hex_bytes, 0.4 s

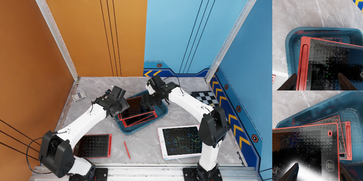R 70 719 499, -40 88 26, 91 34 25, 71. L -88 706 454, 15 85 51, 83 -39 39, 74. Camera 875, 0 77 64, 100 0 0

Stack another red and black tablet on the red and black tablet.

6AD58E8597F187D89E41776855B7217E47678B23AD
